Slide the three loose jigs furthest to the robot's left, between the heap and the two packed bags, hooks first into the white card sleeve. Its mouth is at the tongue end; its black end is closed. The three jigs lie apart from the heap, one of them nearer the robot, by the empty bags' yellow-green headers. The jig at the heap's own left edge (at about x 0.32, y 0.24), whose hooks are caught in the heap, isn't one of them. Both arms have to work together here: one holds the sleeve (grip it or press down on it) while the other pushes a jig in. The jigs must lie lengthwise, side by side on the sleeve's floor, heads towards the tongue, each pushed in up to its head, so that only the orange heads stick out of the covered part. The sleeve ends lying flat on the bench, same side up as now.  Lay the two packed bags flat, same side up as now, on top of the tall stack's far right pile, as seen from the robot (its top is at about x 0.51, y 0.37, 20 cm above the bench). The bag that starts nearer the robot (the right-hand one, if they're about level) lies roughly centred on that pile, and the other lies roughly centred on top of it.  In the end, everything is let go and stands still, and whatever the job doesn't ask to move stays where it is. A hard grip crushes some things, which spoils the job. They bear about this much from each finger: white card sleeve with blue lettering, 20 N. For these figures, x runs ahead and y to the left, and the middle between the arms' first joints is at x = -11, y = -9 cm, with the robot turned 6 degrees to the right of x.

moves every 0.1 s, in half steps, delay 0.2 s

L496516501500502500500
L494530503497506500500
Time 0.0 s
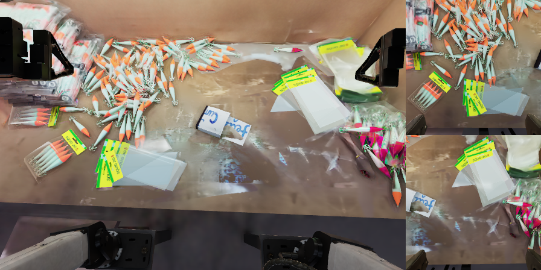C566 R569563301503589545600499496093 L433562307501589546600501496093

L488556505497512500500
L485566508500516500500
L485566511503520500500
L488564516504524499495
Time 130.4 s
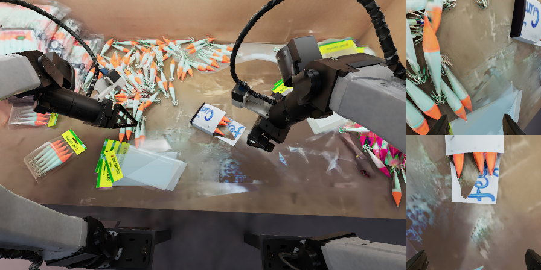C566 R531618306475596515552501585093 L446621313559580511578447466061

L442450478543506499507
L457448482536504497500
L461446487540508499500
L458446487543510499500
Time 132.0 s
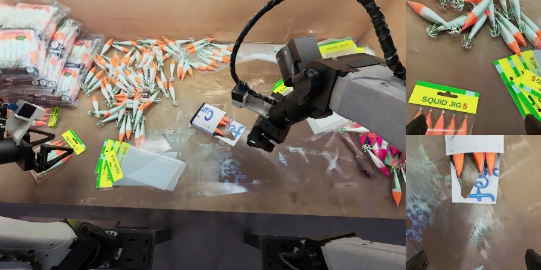C566 R531618306475596515552501585093 L401623300548574546582480446092

L478454512544508492500
L476454509541504492500
L482448513539502492500
L491442517536502492500
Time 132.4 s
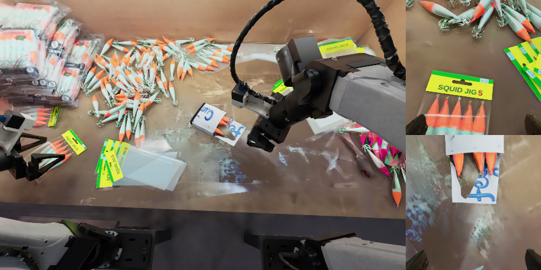C566 R531618306475596515552501585093 L395626298550570552579487441092

L494440517533500492500
L495442515530498489500
L495442515529498490500
L495444515527498488500
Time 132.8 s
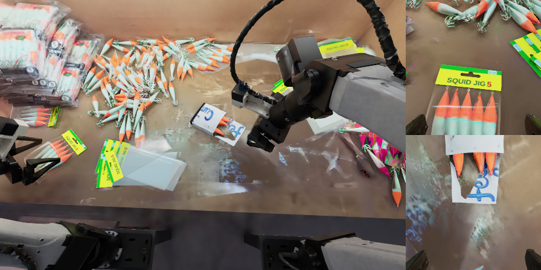C566 R531618306475596515552501585093 L392627297550567555578493437092

L495442515527496488500
L499440517526496487500
L503438519525494488500
L508436520523494487500
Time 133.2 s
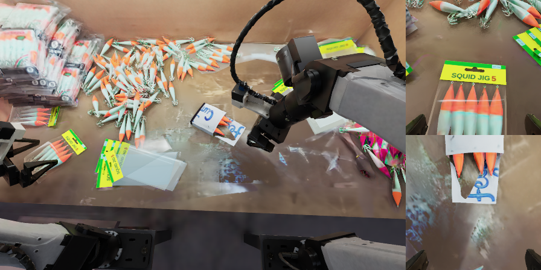C566 R531618306475596515552501585093 L389628296551565556577496436092

L508436520522494488500
L509436519520494487500
L509436519520494487500
L508442517519494488500
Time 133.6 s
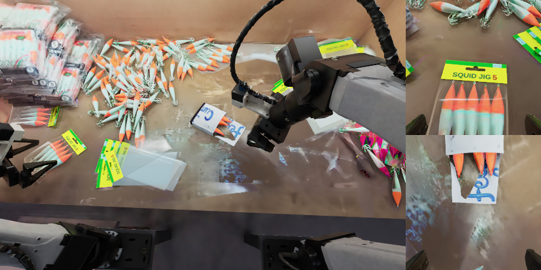C566 R531618306475596515552501585093 L389628296551564557576497435092

L509450513516494488500
L509460510513494491500
L505470509510496493500
L503480506506496497500
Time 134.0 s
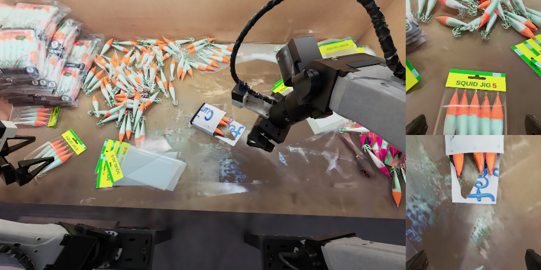C566 R531618306475596515552501585093 L389624298553559561577497436092

L501492504
hold
L500504500
L500506500
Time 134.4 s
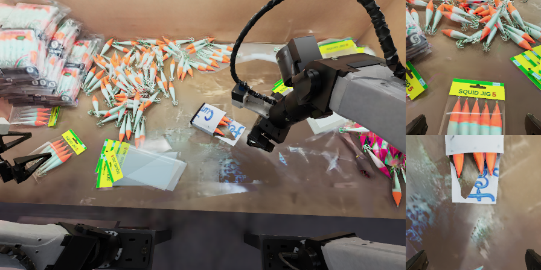C566 R531618306475596515552501585093 L390620299553556564578498438092

L499508499
L500506500
L500506500
L500506500
L501506499
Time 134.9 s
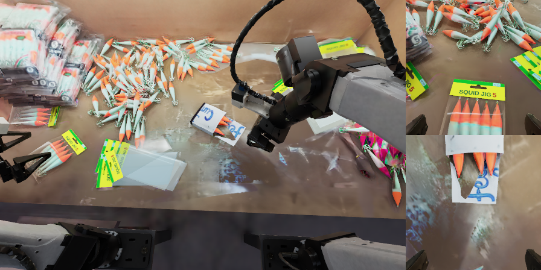C566 R531618306475596515552501585093 L390620299552556564578498438092

L501506499
L503504497
L501504499
hold
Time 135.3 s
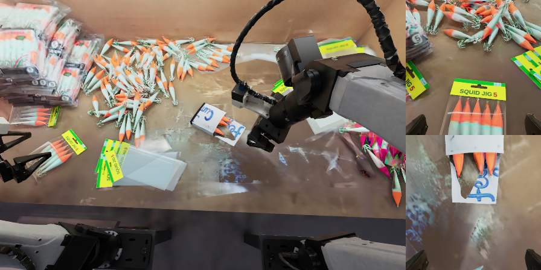C566 R531618306475596515552501585093 L390620299552556565579498438092

L501518499
L503532497500504500500
L506548500
L506558503
L507562505
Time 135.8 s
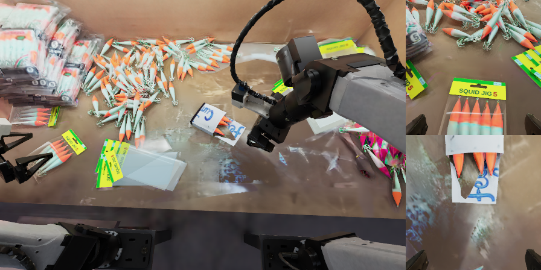C566 R531618306475596515552501585093 L390622299552556565579499438092

L504554504
L502544509
L504538510
L505534509
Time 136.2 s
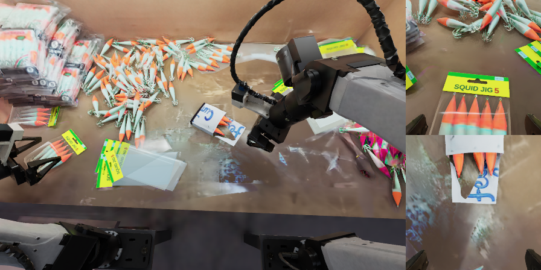C566 R531618306475596515552501585093 L391629299552556564578499438092

L508532509
L507532507
L507526505
L507526505
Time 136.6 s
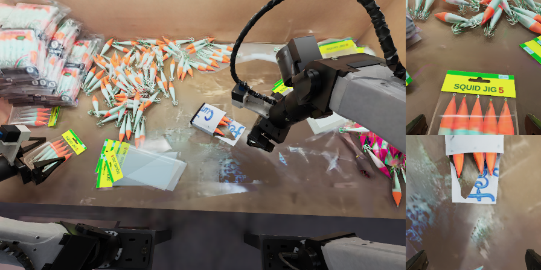C566 R531618306475596515552501585093 L391632300552556564578500437092

L507524505
L507522505
L506518503
L506516503
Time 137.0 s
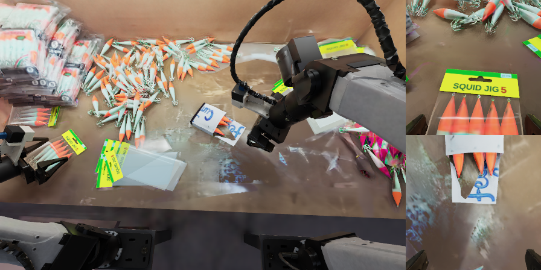C566 R531618306475596515552501585093 L391634301551557564578501437092

L507514502
L507514502497502494500
L507514502497502494500
L506510500
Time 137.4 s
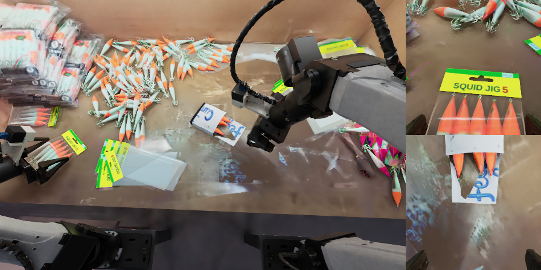C566 R531618306475596515552501585093 L391634301551557564578501437092

hold
hold
hold
hold
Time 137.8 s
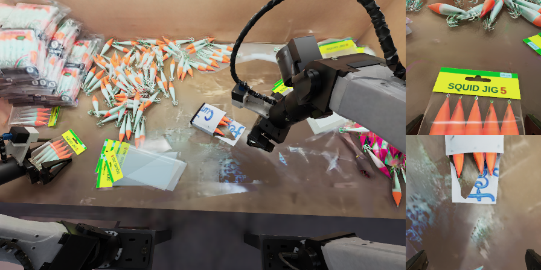C566 R531618306475596515552501585093 L393636301553556563577498437092

hold
hold
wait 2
L500500500500500500495
L500500500500500500495
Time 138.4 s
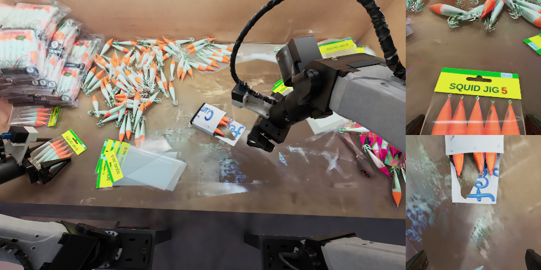C566 R531618306475596515552501585093 L392636301553556563577498437092

L500500500500500500490
L500500500500500500490
L500500500500500500490
L500500500500500500490
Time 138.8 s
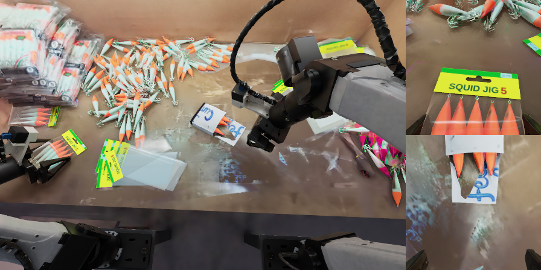C566 R531618306475596515552501585093 L392636301553556563577498437083

L500500500500500500490
L500500500500500500490
L500500500500500500490
L500502500500500500491
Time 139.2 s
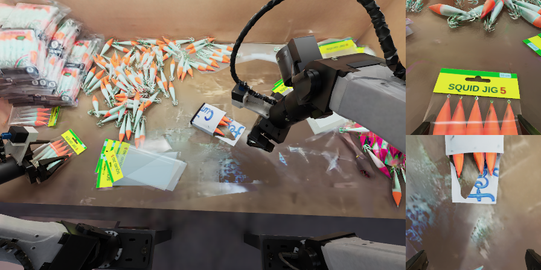C566 R531618306475596515552501585093 L392636301553556563577498437071

L500502500500500500495
L500502500500500500495
L500502500500500500495
L500502500500500500505
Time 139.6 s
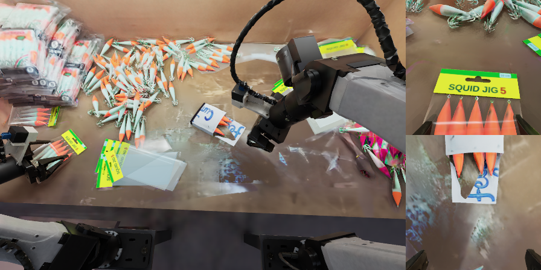C566 R531618306475596515552501585093 L392636301553556563577498437069

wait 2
L499494499
L500488497
L499464496501498501500
L499442493501496501500
L496404493501488501500
L489370494501478504500
L485346495501468504500
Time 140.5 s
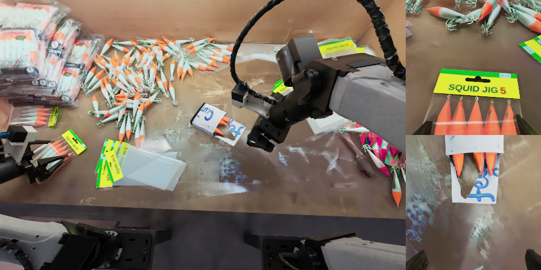C566 R531618306475596515552501585093 L393633300554556563578496437069

L486338497501462499500
L487340504502458493500
L487342512502456490500
L486340518502454490500
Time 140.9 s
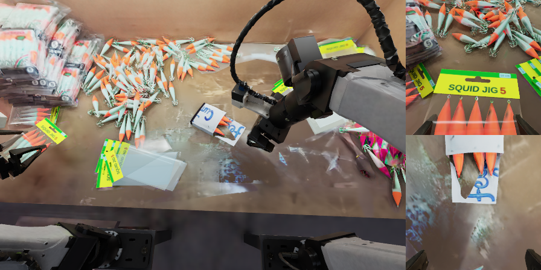C566 R531618306475596515552501585093 L390613300542559569585501447069

L486338521503454492500
L487348533505454493500
L488362546505456493500
L487402566503460494500
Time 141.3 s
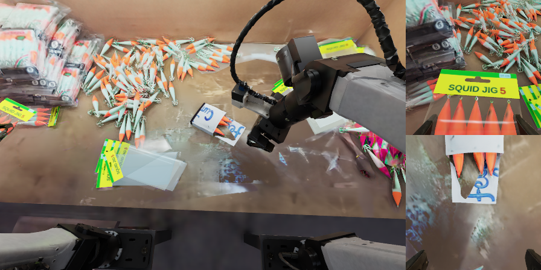C566 R531618306475596515552501585093 L387590302527558577594501467069

L479434578501460499500
L474454584503460503500
L466458588504460507500
L461456590506460513500
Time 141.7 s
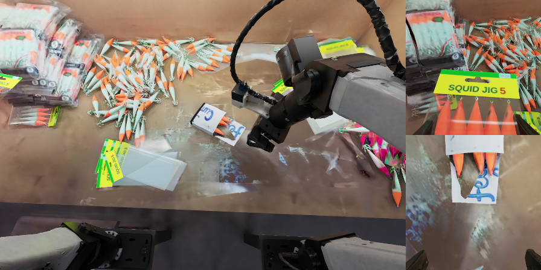C566 R531618306475596515552501585093 L389579312519558579598493481069

L459456594508460515500
L456456573511466515500
L452456569511466515500
L453454564512468516500
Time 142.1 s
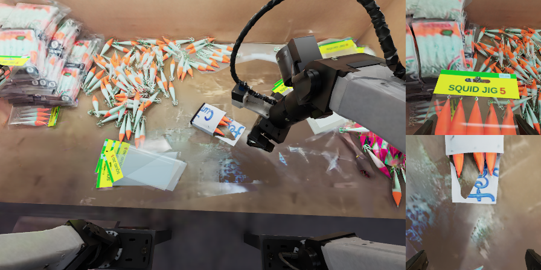C566 R531618306475596515552501585093 L389578325510561578599492494069

L456450565512472516500
L465450562515476516500
L465450551515478516500
L466450542515480516500
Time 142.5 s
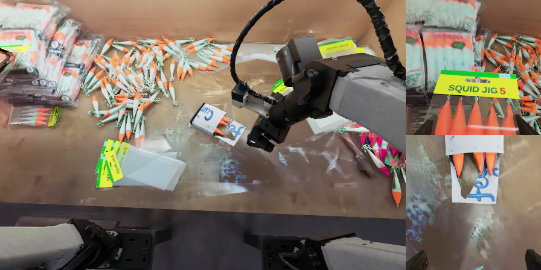C566 R531618306475596515552501585093 L387579334502563577600492504069

L467450538515482516500
L469448537516484515500
L472450534516486515500
L472450534516486515500
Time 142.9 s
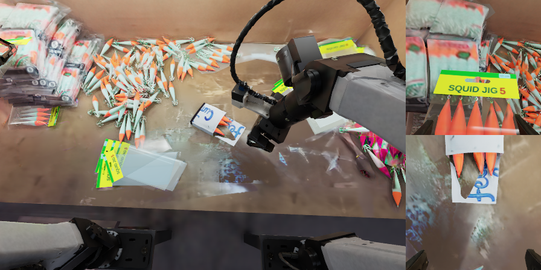C566 R531618306475596515552501585093 L386578338497564577599493510069

L474448534518488516500
L473448530518488516500
L473448524518490516500
L475448520518492516500
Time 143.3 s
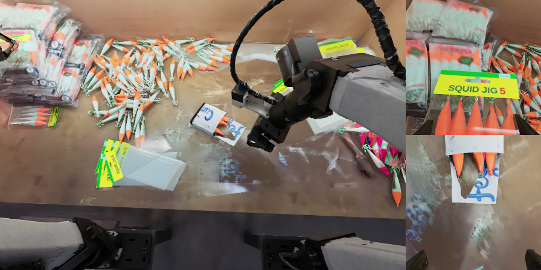C566 R531618306475596515552501585093 L386579341495564576599493513069

L477448519518492516500
L477448519516492515500
L477448519516494515500
L481452518516496515500
